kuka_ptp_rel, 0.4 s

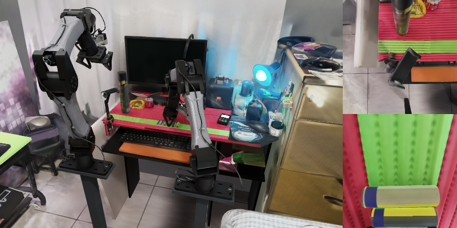R joints 26 133 105 -59 -6 117, 398 -8 20, -1 12 -99, -100 1 1, 46. L joints 11 75 98 -83 6 10, 274 271 327, 50 0 -86, 0 -100 -1, 91. Camera -626 -267 669, 84 21 -50, 24 -97 0

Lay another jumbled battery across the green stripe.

R: PTP_REL {A1 -0.02, A2 0.18, A3 0.12, A4 0.09, A5 -0.14, A6 0.11}
R: GRIP(59.8)
L: GRIP(91.7)
